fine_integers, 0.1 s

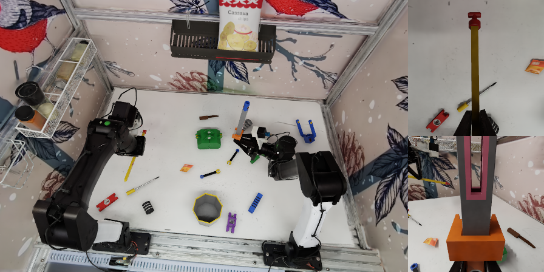R 392 -94 149, 32 95 1, 95 -32 0, 16. L 285 281 191, 26 0 -97, 0 -100 0, 7. Camera -92 14 935, 53 3 -85, 8 -100 1
39215,-9392,14858,-14389,-10276,-14473,1589,28501,28093,19130,-31144,79,-4118,741

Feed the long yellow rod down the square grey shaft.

38437,-8484,15670,-14113,-10432,-14356,0,28500,28085,19128,-31159,58,-4112,0
